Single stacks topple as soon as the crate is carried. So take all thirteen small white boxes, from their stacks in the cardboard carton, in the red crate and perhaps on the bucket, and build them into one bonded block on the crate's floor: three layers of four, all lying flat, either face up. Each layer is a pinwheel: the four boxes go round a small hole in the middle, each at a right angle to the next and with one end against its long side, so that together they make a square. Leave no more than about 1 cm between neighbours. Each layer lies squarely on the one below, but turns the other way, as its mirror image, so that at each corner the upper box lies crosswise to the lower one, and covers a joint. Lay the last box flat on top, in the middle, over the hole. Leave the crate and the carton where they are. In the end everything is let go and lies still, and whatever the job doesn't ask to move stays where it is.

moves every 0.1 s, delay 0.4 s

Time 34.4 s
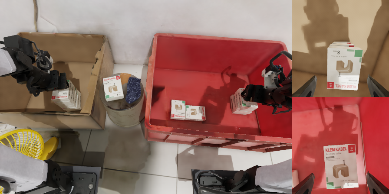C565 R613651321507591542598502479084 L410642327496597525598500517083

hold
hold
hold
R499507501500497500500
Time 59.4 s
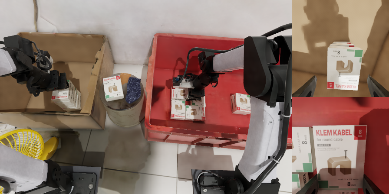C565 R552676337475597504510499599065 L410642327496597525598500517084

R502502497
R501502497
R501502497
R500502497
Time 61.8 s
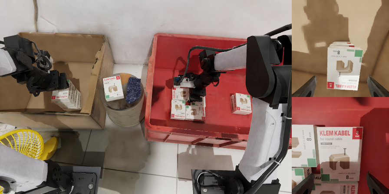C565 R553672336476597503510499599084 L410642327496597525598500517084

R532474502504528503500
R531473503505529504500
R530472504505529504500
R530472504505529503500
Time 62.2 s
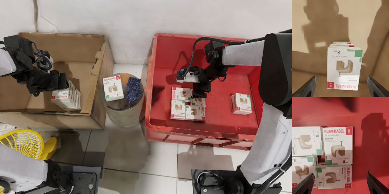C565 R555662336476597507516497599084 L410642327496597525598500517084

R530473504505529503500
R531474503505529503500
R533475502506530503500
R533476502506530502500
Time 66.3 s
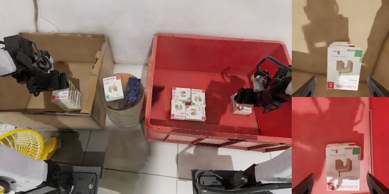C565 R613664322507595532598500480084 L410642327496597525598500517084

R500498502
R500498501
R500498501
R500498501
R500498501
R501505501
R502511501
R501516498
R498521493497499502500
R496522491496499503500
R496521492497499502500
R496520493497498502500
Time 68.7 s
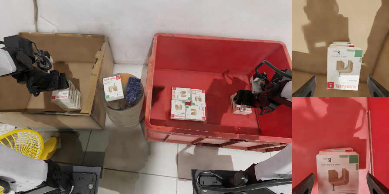C565 R615670323509594534598499479084 L410642327496597525598500517084

hold
hold
hold
hold
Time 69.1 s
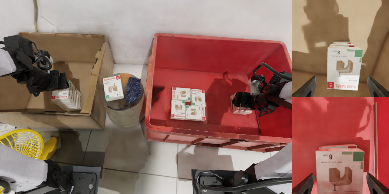C565 R614672322507594532598499480084 L410642327496597525598500517084

hold
R501499501500501500470
R501499501500501500470
R501499501501501499486
R501499502501500499490
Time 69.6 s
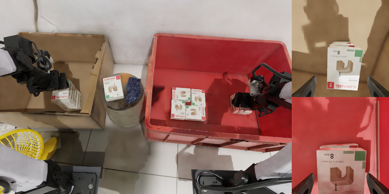C565 R614672322506595532598500481084 L410642327496597525598500517084

R501499502501500499490
R501499501501500500490
R503492505502500498490
R505485509504500497490
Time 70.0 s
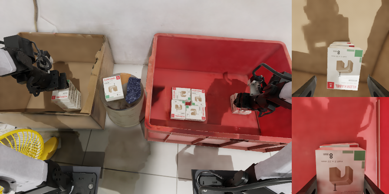C565 R614672321506595532598500481065 L410642327496597525598500517084

R505473509505500497490
R505462509505500497490
R499442508505499497490
R495428507506498497490
R479431506507498497490
R464439505507497497490
R452463500504498499490
R452481494502500500490
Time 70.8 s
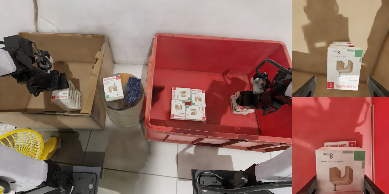C565 R613667321506595531598500481065 L410642327496597525598500517084

R458491491501502500490
R460497491500502499490
R462499494
R463502494501503499490
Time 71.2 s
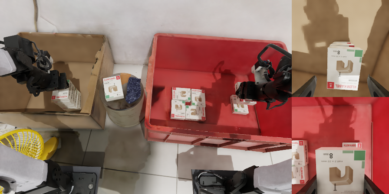C565 R601648322505593537599500487065 L410642327496597525598500517084

R464505492500503500490
R465506493501503499490
R465507494501503499490
R465509492501503499490
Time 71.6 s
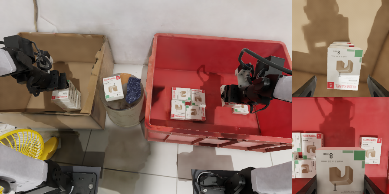C565 R586649319503594535599501490065 L410642327496597525598500517084

R469511492500504499490
R474512491499504499490
R480512491498504499490
R488510492498504498490
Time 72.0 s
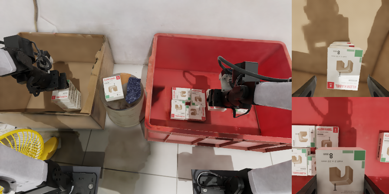C565 R573653317501594534600501492065 L410642327496597525598500517084

R496511494499504498490
R501513496500504498490
R503514495499503498490
R502513494498502498490
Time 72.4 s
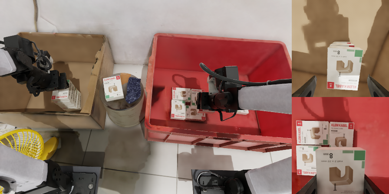C565 R563657315501594534600502493065 L410642327496597525598500517084

R502511495
R502510495
R502510495
R502509495
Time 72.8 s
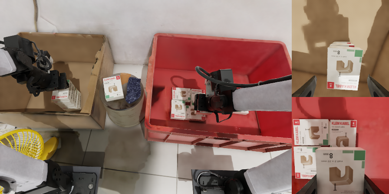C565 R562660315501594534600502491065 L410642327496597525598500517084

R502506495
R502504495
R502502496
R502502496
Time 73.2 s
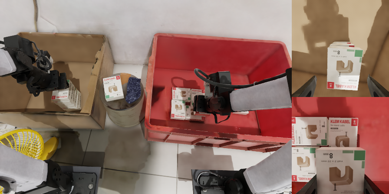C565 R562663315501594534600502491065 L410642327496597525598500517084

R502501496
R502501496
R501501497
hold
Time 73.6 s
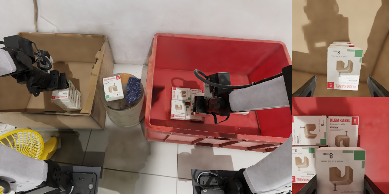C565 R562664315501594533600502491065 L410642327496597525598500517084

hold
hold
hold
R500506500
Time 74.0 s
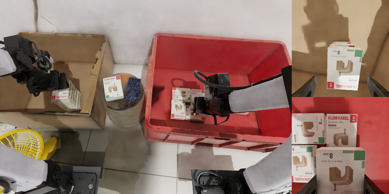C565 R563665314503594533600500490065 L410642327496597525598500517084

R500511500
R500514498
R500514496
R500511497
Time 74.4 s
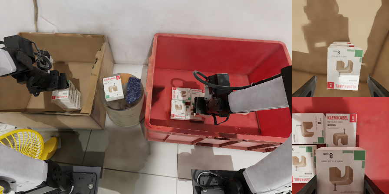C565 R563665314504594533599500490065 L410642327496597525598500517084

R500510498
R501510498
R501510498
R501508498
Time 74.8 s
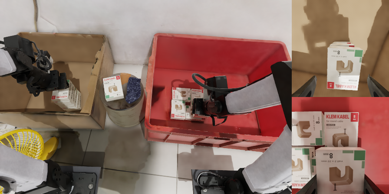C565 R563668314503594534599500490065 L410642327496597525598500517084

R501505498
R500503498
R500502499
R500502499
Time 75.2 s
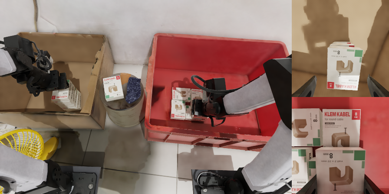C565 R563671314503594534599500490065 L410642327496597525598500517084

R500502499
hold
hold
hold
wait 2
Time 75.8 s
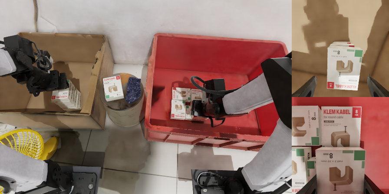C565 R563672314504594533599500490065 L410642327496597525598500517084

R500499502501500500520
R500498502501500500520
R500490508504500500513
R500483513506500500500
R500471513507500500500
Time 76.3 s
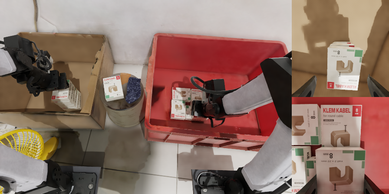C565 R563672314504594533599500490068 L410642327496597525598500517084

R500460514508500500500
R500453511507500500500
R500454508505500500500
R515463508503501499500
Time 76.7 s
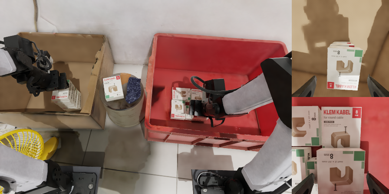C565 R563672314504594534599500490084 L410642327496597525598500517084

R529471513503502498500
R536477515503502498500
R538484514503500498500
R539488514503499498500
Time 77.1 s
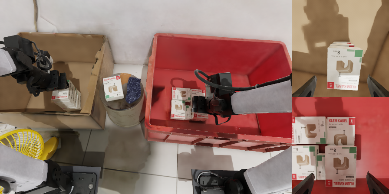C565 R563661314504594535599500489084 L410642327496597525598500517084

R539492513502498498500
R540497512500497499500
R540502509499497499500
R539503509499497500500
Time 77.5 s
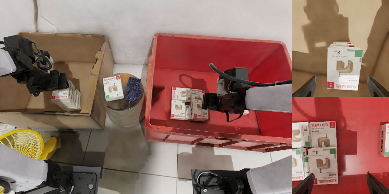C565 R573658314508594533599498484084 L410642327496597525598500517084

R539502510500497499500
R540501512501497499500
R540501512501498499500
R539503512
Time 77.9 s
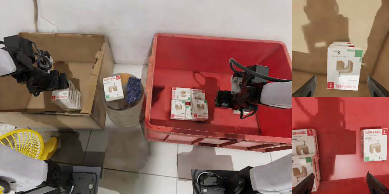C565 R589658317511594532598495481084 L410642327496597525598500517084

R536504511501498499500
R532504509
R526503508
R518500508
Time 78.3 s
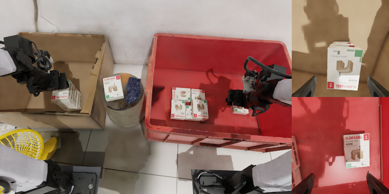C565 R602660319513594531598494479084 L410642327496597525598500517084

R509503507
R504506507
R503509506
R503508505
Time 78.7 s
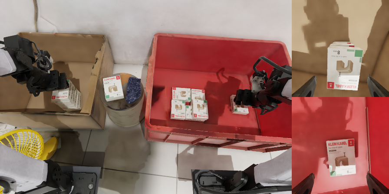C565 R611663320514594530597492478084 L410642327496597525598500517084

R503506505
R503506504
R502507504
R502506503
